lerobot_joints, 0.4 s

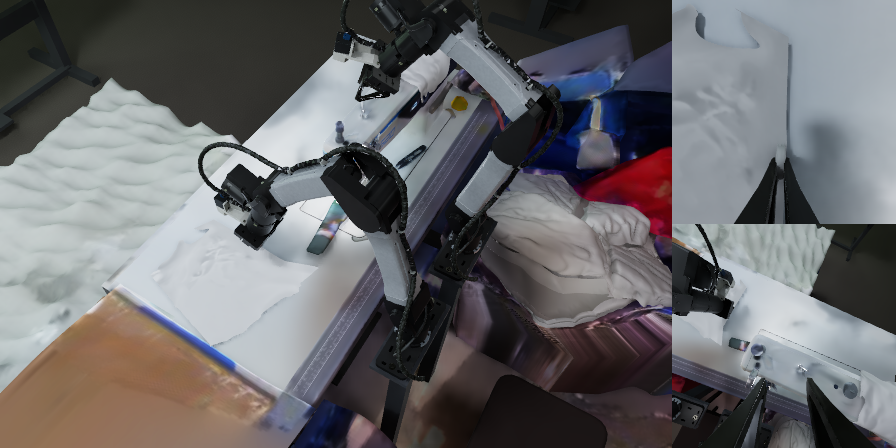R joints -8 76 102 -81 -11 -29, 290 -140 335, 57 12 -82, 38 -92 13, 42. L joints -2 109 68 -28 0 -1, 419 121 25, 36 -1 -93, -1 -100 0, 9. Camera -152 687 1097, 32 -52 -79, -85 -52 0
{"right_j1.pos": -7.7, "right_j2.pos": 76.4, "right_j3.pos": 101.5, "right_j4.pos": -81.3, "right_j5.pos": -11.2, "right_j6.pos": -29.0, "right_grip.pos": 45, "left_j1.pos": -1.9, "left_j2.pos": 109.5, "left_j3.pos": 68.1, "left_j4.pos": -27.5, "left_j5.pos": -0.1, "left_j6.pos": -1.4, "left_grip.pos": 9}

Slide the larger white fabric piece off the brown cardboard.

{"right_j1.pos": -7.7, "right_j2.pos": 76.4, "right_j3.pos": 101.5, "right_j4.pos": -81.3, "right_j5.pos": -11.2, "right_j6.pos": -29.0, "right_grip.pos": 45, "left_j1.pos": -1.9, "left_j2.pos": 109.6, "left_j3.pos": 68.5, "left_j4.pos": -27.7, "left_j5.pos": 0.0, "left_j6.pos": -1.4, "left_grip.pos": 43}
